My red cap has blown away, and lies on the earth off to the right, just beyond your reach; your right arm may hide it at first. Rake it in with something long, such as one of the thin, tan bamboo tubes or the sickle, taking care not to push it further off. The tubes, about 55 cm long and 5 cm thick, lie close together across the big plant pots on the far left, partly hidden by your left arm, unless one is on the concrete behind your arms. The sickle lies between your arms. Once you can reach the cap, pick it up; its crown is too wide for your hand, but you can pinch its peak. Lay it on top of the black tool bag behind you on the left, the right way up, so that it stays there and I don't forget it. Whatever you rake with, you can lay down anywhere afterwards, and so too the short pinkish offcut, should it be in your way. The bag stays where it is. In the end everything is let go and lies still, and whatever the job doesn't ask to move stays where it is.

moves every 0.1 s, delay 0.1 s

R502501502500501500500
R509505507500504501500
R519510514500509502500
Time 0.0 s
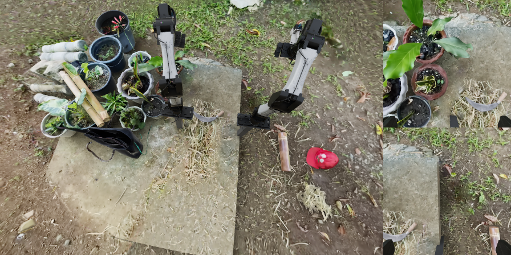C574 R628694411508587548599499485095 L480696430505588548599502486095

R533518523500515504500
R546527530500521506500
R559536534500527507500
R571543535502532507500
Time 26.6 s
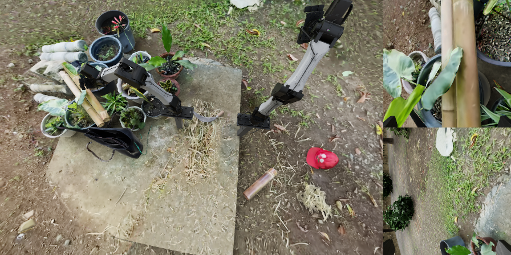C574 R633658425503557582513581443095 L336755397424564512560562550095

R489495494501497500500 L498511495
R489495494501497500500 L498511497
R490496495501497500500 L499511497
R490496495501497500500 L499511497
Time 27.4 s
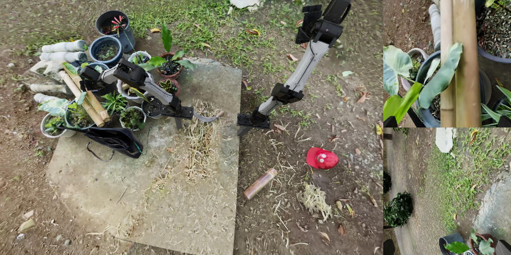C574 R630658425501558582515581443095 L336759395424564511560562551095

R498496496 L499498500
R498497498
hold
hold
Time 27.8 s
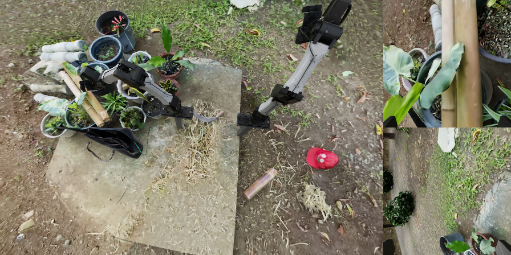C574 R629657424500557582515581444095 L336758395424564510559563551095

R501502501
R501502501
R501502501
R501502501
R501502501
R501502501
R501502501
R501501501
hold
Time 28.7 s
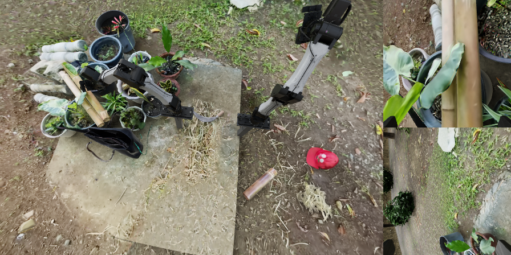C574 R629657424500557582515581444095 L336758395424564510559563551095

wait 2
L497504501
L495510502
L491518504
L486523505
L481525507
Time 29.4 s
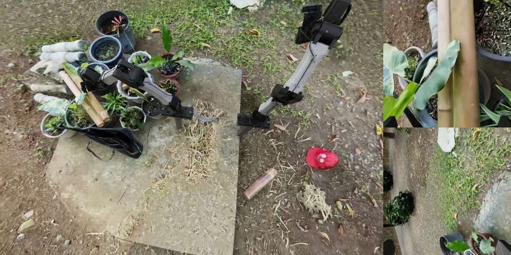C574 R629657424500557582515581444095 L335763395425566510561562550095

L479524508
L477524508501500503494
L477524509501500504494
L476525509501500504494
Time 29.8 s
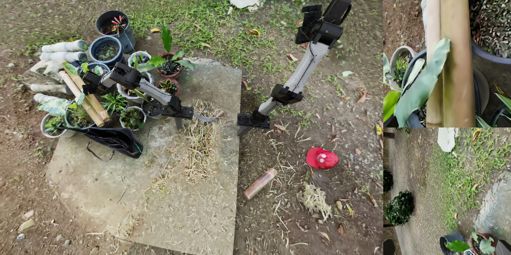C574 R629657424500557582515581444095 L331774396426567510562561550091

L477526509501500503500
L478525508501500503500
L479523508501500503500
L480520508501500503500
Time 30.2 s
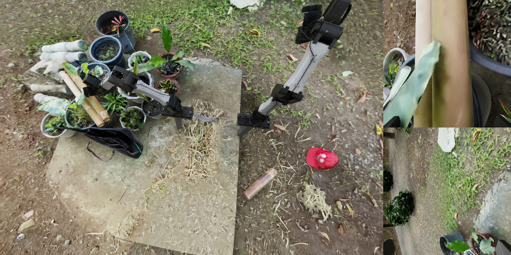C574 R629657424500557582515581444095 L325785398426566510561561550088

L480518507501500503500
L482515506
L484514505
L486513504
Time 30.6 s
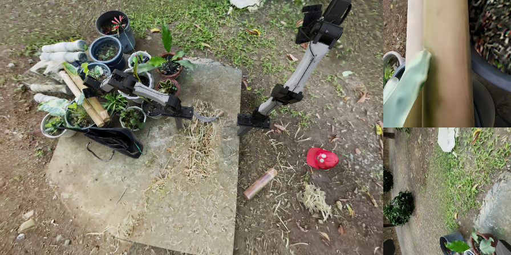C574 R629657424500557582515581444095 L319792399424565510560562551088

L488512503
L492511502
L494511501
L495511501
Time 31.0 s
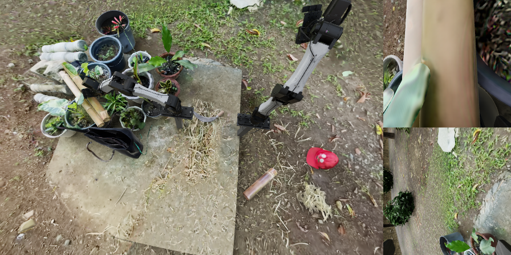C574 R629657424500557582515581444095 L315794400423563510559563551088

L494511500
L497510500
L497510500
L497510500
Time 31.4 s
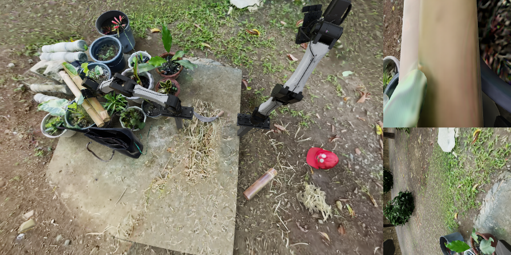C574 R629657424500557582515581444095 L313796401423563510559563551088

L497508501
L499507500
L501505500
L500504500
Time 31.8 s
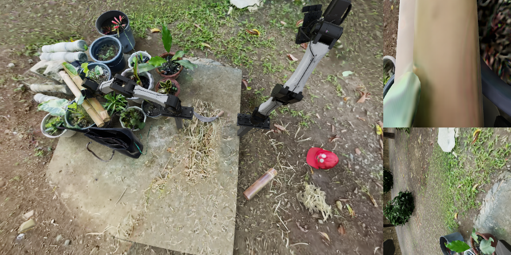C574 R629657424500557582515581444095 L312798401423563510559563551088

L500503500
L499503500
L500503500
L500503500
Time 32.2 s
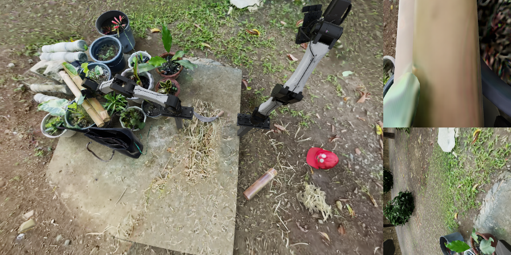C574 R629657424500557582515581444095 L312798401424564510559563551088

L501502500
hold
hold
hold
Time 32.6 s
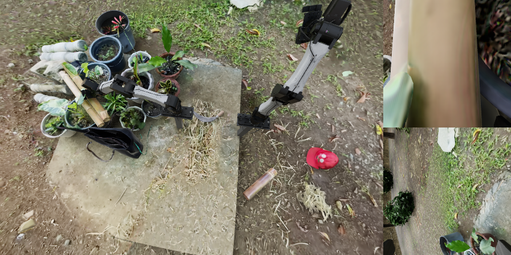C574 R629657424500557582515581444095 L312799400424564510559562551088

L500499500500500500460
L500499500500500500460
L501501501500500500460
L503503504500501499460
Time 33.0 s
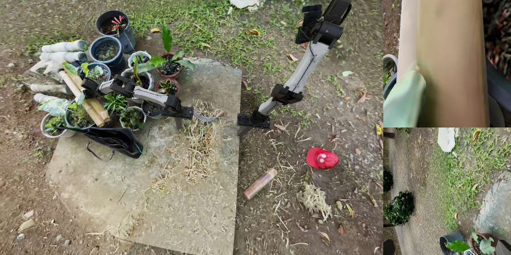C574 R629657424500557582515581444095 L311798400423563509558563551056

L503503503500501499460
L503503502500500499460
L505496501
L508489500
L511479498
